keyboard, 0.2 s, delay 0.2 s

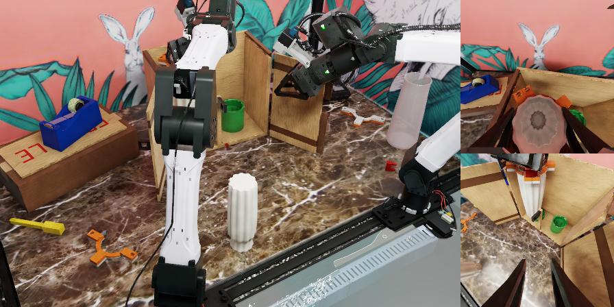R 122 560 952, -71 62 34, 43 0 90, 39. L -110 523 1047, -52 51 69, 81 3 59, 75. Camera 797, 0 62 78, 100 0 0

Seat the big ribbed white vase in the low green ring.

L> a5 r1 w6 i1 x17
